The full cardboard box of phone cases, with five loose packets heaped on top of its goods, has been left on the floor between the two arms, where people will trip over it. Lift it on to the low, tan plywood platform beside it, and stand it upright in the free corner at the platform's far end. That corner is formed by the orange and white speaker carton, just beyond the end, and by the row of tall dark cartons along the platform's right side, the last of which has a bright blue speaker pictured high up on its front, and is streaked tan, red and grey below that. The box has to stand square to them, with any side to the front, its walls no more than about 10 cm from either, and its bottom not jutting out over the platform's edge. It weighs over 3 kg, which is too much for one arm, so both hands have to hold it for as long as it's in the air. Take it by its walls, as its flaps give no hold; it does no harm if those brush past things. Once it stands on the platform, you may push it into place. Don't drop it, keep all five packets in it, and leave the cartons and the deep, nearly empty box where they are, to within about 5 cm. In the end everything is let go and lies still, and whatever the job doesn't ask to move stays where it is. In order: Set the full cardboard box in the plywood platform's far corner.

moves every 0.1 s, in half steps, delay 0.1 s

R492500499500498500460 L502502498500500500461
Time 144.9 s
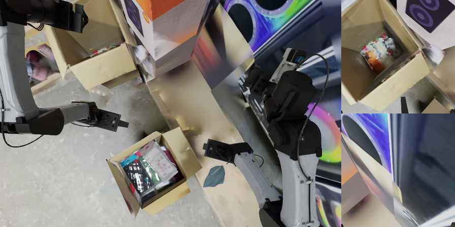C583 R582634300523555580596498473092 L433632337511587548597500476092

R486500500500496500460 L502504498500500500461
R468500499498490500481 L507508497500502500481
R450500497498484500500 L513508494
R434498494498480500500 L520510491502504500500
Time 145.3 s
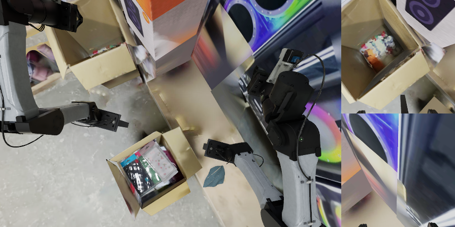C583 R578635300519557580598498478053 L433634337512588546597500476054

R428494491498478500500 L522508487504504501500
R427490489500478500500 L522508485504504501500
R427484487502478502500 L522510485504504499500
R428480483504478503500 L524514485504504499500
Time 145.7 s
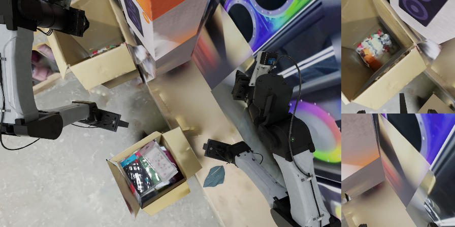C583 R564638298505561579600497495053 L437637335513589545596500473054

R428478481504478503500 L524514485504504501500
R429476477504478503500 L527514484502504500500
R431476476504480503500 L525514483502504500500
R433478472504480503500 L527516484
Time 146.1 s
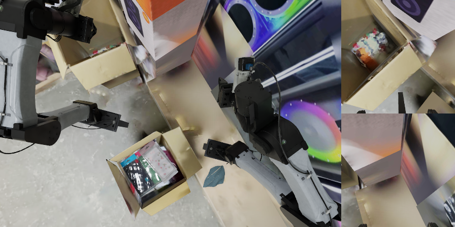C583 R550639294492563577599497513053 L441641333515589543595499469054

R434480470504478503500 L527518482504504501500
R434480466503478505500 L529518480
R435480464503478505500 L527518480504504501500
R437482460501478504500 L527518480
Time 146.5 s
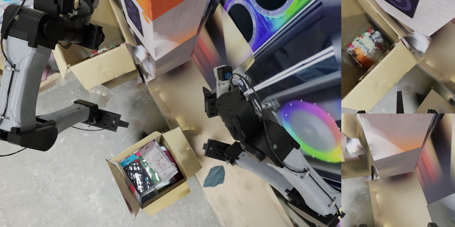C583 R538641287480566573595497530053 L447646330516589542594500465054

R439484459502476502500 L530518478502502498500
R440486457502476502500 L530520476502502498500
R442488453501476504500 L530520478504504499500
R445490449501476504500 L530522476504504499500
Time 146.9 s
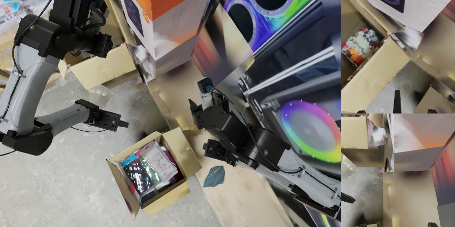C583 R527643278468568566589497546053 L452651326518590541592500461054

R447492448502476502500 L530522474502504500500
R447498446500476500500 L530522472
R450504444498476500500 L530522472504502499500
R454506443498476500500 L528522472504502499500
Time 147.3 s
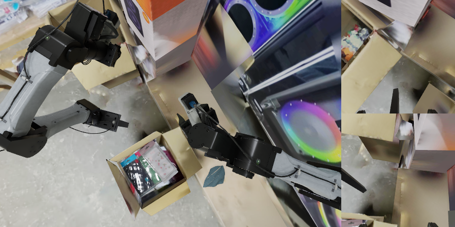C583 R517645268458570558579498561053 L458656321519590539590500456054

R456508439498476500500 L529522470504502499500
R457514435498474500500 L529524470502502498500
R459520433498474498500 L529526468502502498500
R462524432496472497500 L527526466502502498500
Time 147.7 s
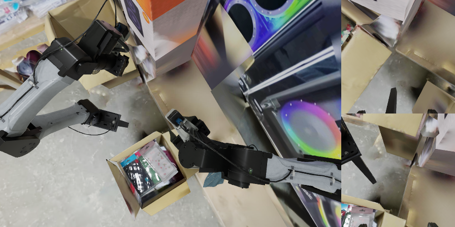C583 R510647257450571549568498573053 L464662315521591537587500451054

R464528430497472495500 L528524464504502499500
R466530426497472495500 L528524464504502499500
R469532425495470495500 L528524464504500499500
R473534423495472495500 L524526461502500498500
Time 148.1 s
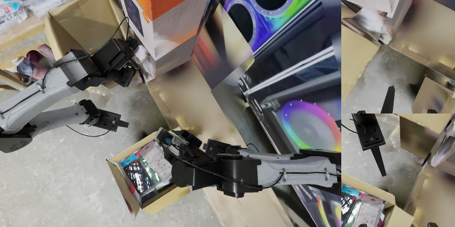C583 R504651245444573539555497583053 L469667307522591535584500446054

R475534422495470495500 L524526461503500496500
R478536420495470493500 L522526459503502496500
R481538420495470493500 L523526457503502496500
R485540421495470493500 L521526455503502496500
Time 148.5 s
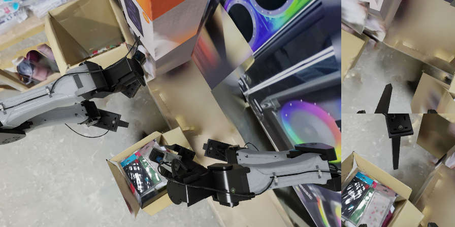C583 R500656233441576528540498591053 L474673299523591533581500441054

R488540419497470493500 L521526455505502497500
R490542420497470491500 L519528452503502496500
R492542420497470491500 L517530452502500498500
R495544422497468491500 L514532449502500498500
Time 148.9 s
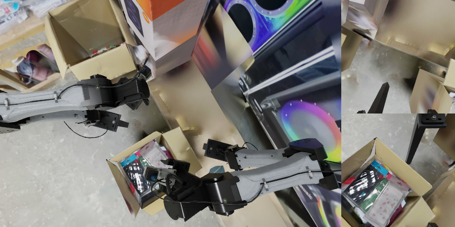C583 R498662220441579517525499597053 L478679290526592531577500436054

R500546421499468492500 L514532449502502498500
R504548422499468490500 L510532449502502498500
R504550422501468490500 L510532447502502498500
R505550424501468490500 L506532444502502498500
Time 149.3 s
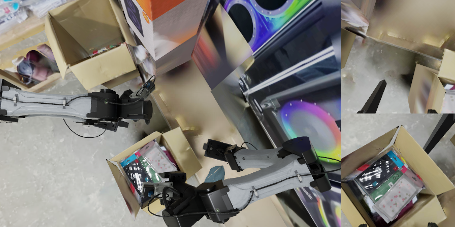C583 R498670207442581506510499600053 L480685279527592529572501431054

R507552424502466488500 L505532442502502498500
R511554427502466488500 L501532441503502496500
R511556427502466488500 L499532441503502496500
R515558429502466488500 L495532441501502496500
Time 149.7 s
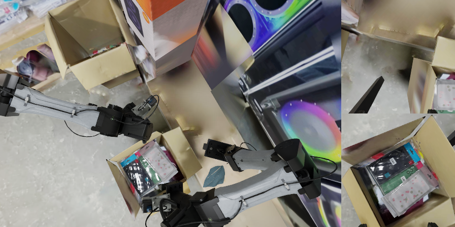C583 R499677195447584497494499600053 L480691268528592526567501426054

R514560431502466488500 L493532438501502496500
R516562432504466488500 L487532437500504498500
R516564434504468488500 L483532437500504498500
R516566436504468488500 L481532437501504496500
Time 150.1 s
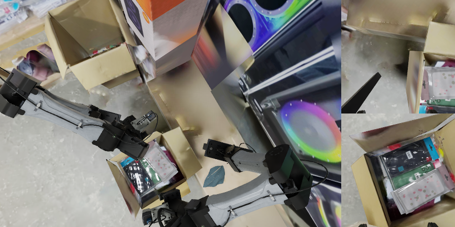C583 R500687185452587490478499598053 L478697256528593524562501421054

R517566440504468486500 L477532436501504496500
R516564446506470487500 L474530442501502496500
R513556451504472488500 L477524450501500496500
R508542459501476494500 L481518463501498496500
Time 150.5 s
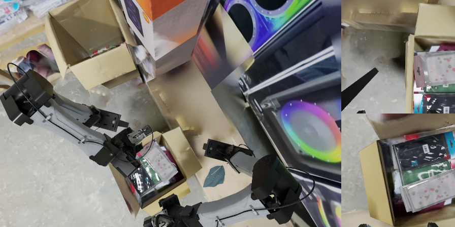C583 R502698176461591487465499594053 L473702244529593521556502417054

R503530464501480496500 L486514470501498494500
R503526468501482496500 L490510474501500494500
R502524472501484496500 L491508478
R498514471500486498500 L492506483501500496500
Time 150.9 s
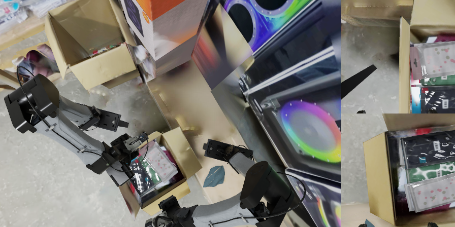C583 R503704173466593485458499591053 L469705239529593521554502416054

R496508471498488500500 L496504485
R492504471498488502500 L498504488
R488502470495488503500 L498504486501500496500
R488502470495488503500 L496504485501502496500
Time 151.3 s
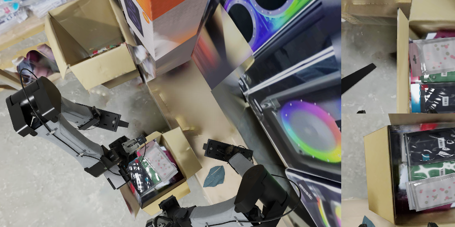C583 R504707172468594486455498589053 L468707237529593521554502416054

R490500470498490502500 L498502486
R492498473498492502500 L502500488
R490492474495492503500 L503498492
R487488476495494503500 L505496493
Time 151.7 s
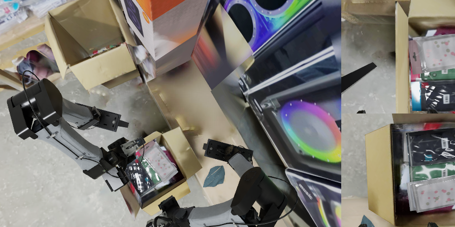C583 R504709171470594486453498588053 L466707235529593521553502415054

R487486478495494503500 L507496495
R487486478495494505500 L507496495
R487488478495494505500 L507496495
R487488478495494503500 L507496495
R487488478495494503500 L507496495
R487488478495494503500 L507496495
R487488480495496505500 L507496495
R487488480497496506500 L505496495
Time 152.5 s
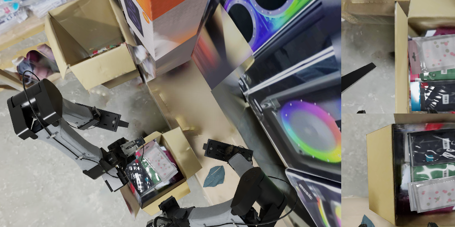C583 R504709171470594485452499588053 L467707235530593521553502415054

R489490482497496504500 L505496495
R490490482497496504500 L505496495
R492492485 L505496495
R494492487 L505496495
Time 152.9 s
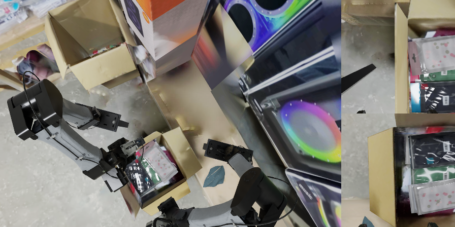C583 R504709170469594484452499588053 L467707235531593521553502415054

R494492487 L505496495
R494492487 L503496494
R494492487 L503496494
R494492487 L503498494
R496494489 L503498494
R497498491 L503496496
R499500496 L503496496
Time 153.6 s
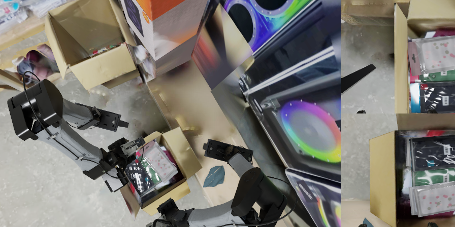C583 R503708169468593483451499587053 L467708235531593521553502415054

R499500496 L503496496
R496498497 L503496496
R496500497 L503496496
L503496496
L503496496
L503496496
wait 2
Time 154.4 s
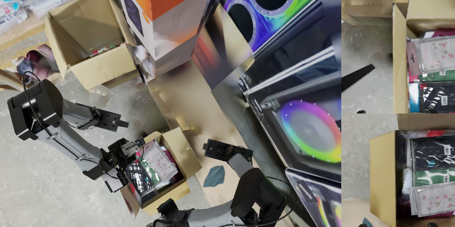C583 R503708168469593483451499587053 L467707235531593521553501415054

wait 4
R500508500 L500510500
R502518500 L500518500
R507542505503500494500 L500542500498500502500
R516564513508500489500 L495566507501500506500
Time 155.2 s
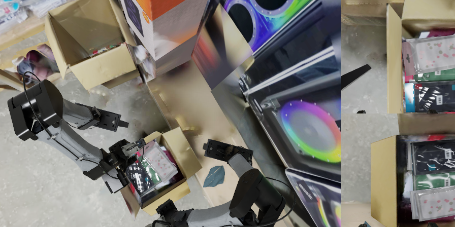C583 R502709167467593482451499587053 L469708232533593518553497415054

R527584520513500480500 L487586518504500515500
R535590525516502476500 L481594521505502521500
R537588526516502472500 L479594519503502523500
R533582523514502472500 L477594517500502526500
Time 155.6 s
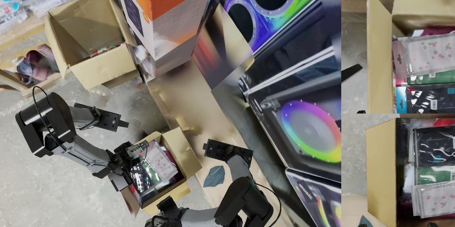C583 R504721169476596488450498587053 L471719229533593515554494416054

R530576519512504473500 L471594516500502526500
R528574516512504475500 L468592513500504526500
R526574516511504477500 L460592512500504526500
R524576518511504479500 L458592512500502524500
